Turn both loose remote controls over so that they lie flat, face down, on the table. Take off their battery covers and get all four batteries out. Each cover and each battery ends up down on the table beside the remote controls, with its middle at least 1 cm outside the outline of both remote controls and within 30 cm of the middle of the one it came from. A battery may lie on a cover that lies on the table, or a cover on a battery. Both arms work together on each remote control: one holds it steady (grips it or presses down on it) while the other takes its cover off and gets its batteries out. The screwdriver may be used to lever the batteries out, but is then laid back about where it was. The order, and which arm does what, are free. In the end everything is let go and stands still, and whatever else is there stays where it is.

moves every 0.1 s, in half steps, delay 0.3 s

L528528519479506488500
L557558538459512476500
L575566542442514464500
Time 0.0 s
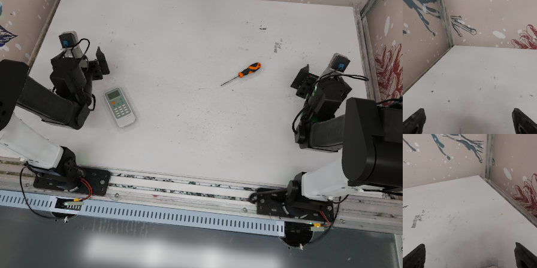C567 R588658363539523589591504459094 L410659381479518596598508520093

L584568529433512459500
L578572491423506460500
L572570462415502461500
L563554433412494466494
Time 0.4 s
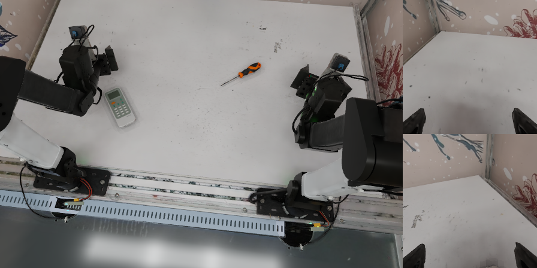C567 R588658363539523589591504459094 L418665387486536592599501514093

L555534413412488468494
L543510386410482472495
L533494367409476478500
L519474347410472484500
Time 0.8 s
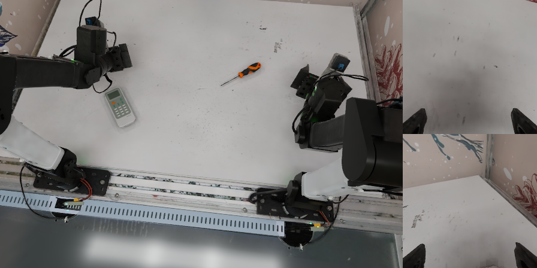C567 R588658363539523589591504459094 L430672386498568573598487514090

L509460332410468490500
L498460325415466496500
L492462324418466501500
L487496352432472504500
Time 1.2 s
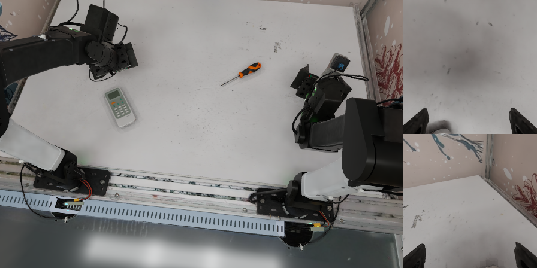C567 R588658363539523589591504459094 L438669373504590543595483528087

L483522383448476506500
L485522421466484506500
L488516445477490507500
L490504463484494504500
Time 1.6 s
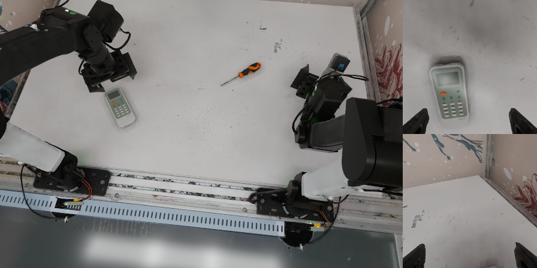C567 R588658363539523589591504459093 L439665355503599514590491542087

L489502471487496506500
L489502471487496506500
L489502473489496505500
L489502473489498505500
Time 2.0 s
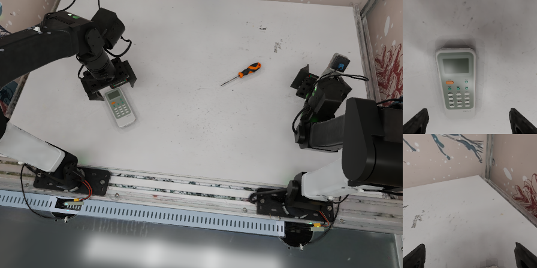C567 R588658363539523589591504459093 L439667349502600505588496548087

L489502475489498505500
L489502475489498505500
L489502475489498505500
L489502473489498505500
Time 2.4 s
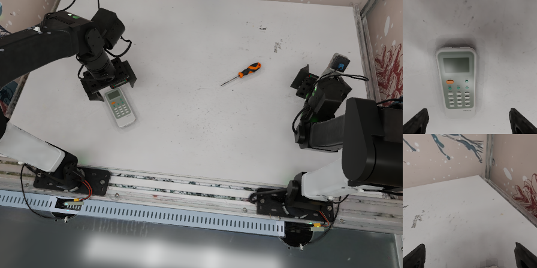C567 R588658363539523589591504459093 L439667349502600505587496548087

L489502473489498505500
L489502477491498505500
L492502479490498503500
L492502481492498503500
L492502481492498503500
L492502481493498505500
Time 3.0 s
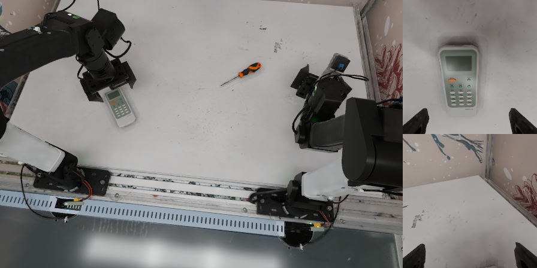C567 R588658363539523589591504459093 L438667348502600504587497549087

L492502481493498505500
L492502481493498505500
L492502481493500505500
L490502481493500505500
L492502485492500503500
L492502487494500503500
L492500487494500503500
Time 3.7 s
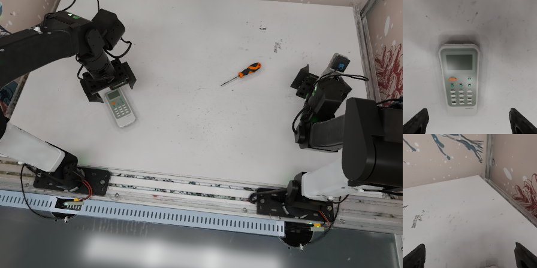C567 R588658363539523589591504459093 L438667348502600503587497549087

L492500487494500503500
L493500489494500503500
L493500489
L495500489
L495502489
L495500489
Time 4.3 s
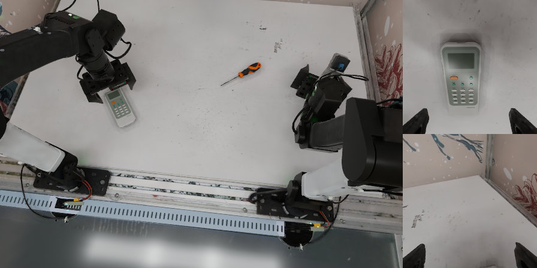C567 R588658363539523589591504459093 L438667347501600502587498549087

L493500489
L493500489
L493500489
L495502489
L495500489
L495500491
L495500493
L495500493
L495500493
L495500493
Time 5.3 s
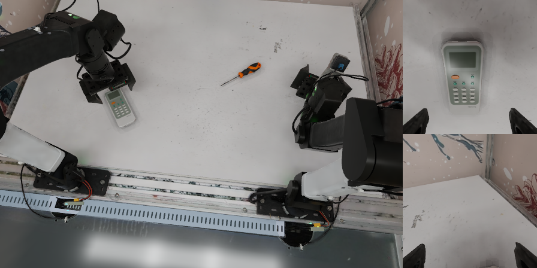C567 R588658363539523589591504459093 L438667346501600501587499549087

L496530484
L497558476
L500558480
L506548497504498500500
L512542513508496497500
L507546511506496497500
L505550507
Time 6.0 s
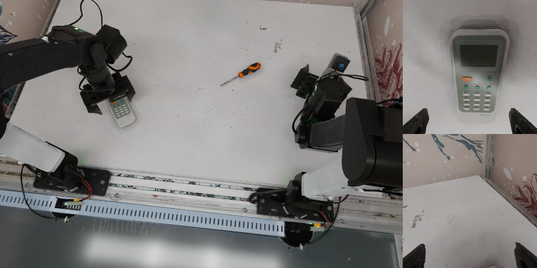C567 R588658363539523589591504459093 L436675341499600497587503549087

L505532509
L505518511
L508506513
L505506511
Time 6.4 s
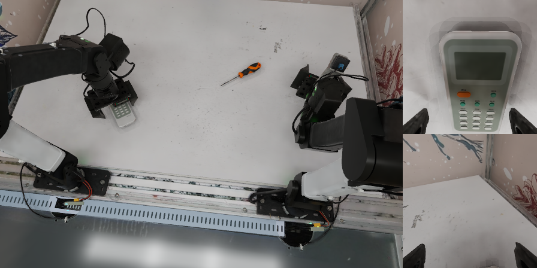C567 R588658363539523589591504459093 L437681341499600498587502550087

L505506507502500500493
L505504506502500500493
L503504506502500500486
L502504504500500500486
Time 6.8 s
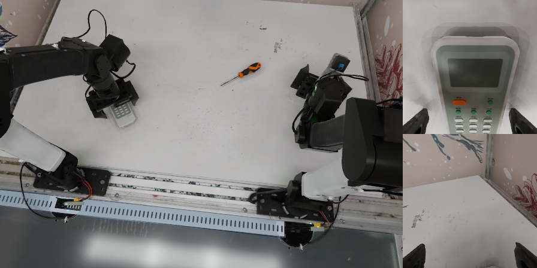C567 R588658363539523589591504459093 L437682342500600500587500550085

L502504504500500500486
L502504504500500500486
L502504504500500500486
L502504504500500500486
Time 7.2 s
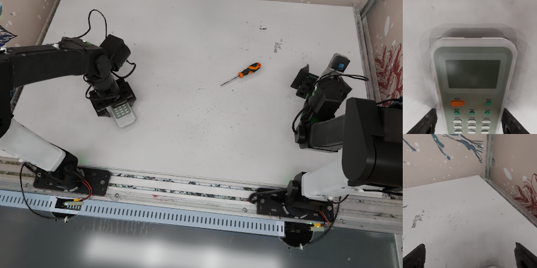C567 R588658363539523589591504459093 L437682342500600500587500550069

L502504504500500500486
L502504504500500500493
L502504504500500500493
L502478502500500500493
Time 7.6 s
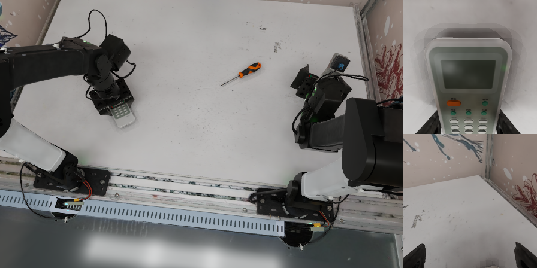C567 R588658363539523589591504459093 L437682343500600500587500550056

L500454500
L500430502
L500410502
L498426496
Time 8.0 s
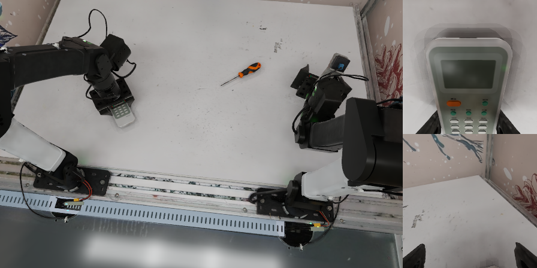C567 R588658363539523589591504459093 L437682343500600500587500550056

L495450491
L492472485
L495480489
L497480494
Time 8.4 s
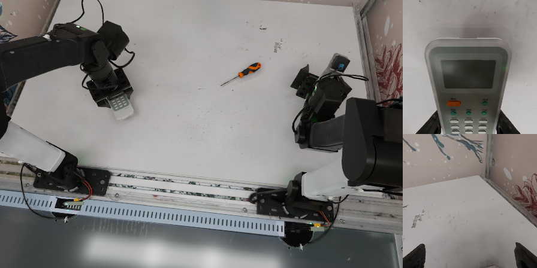C567 R588658363539523589591504459093 L438673345501600501587499550056

L498480496
L498480498
L498480498
L498480498
